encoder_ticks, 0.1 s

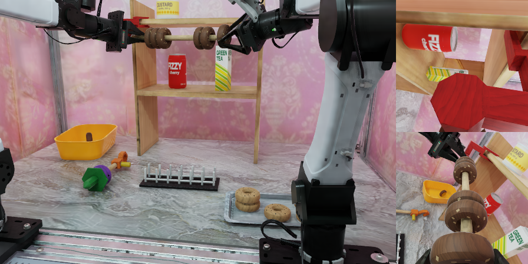R joints 8 71 70 -18 -53 -47, 326 -124 378, 45 87 -20, 80 -30 52, 55. L joints -14 82 75 -3 25 -89, 427 124 377, 76 -63 -16, 16 -7 99, 13. Camera -508 -185 358, 96 15 -25, 16 -99 0
2141,2860,2849,1847,1446,1515,55,1890,2981,2900,2016,2331,1040,13

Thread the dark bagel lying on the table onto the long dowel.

2177,2888,2866,1870,1494,1538,43,1893,2981,2900,2017,2337,1039,0
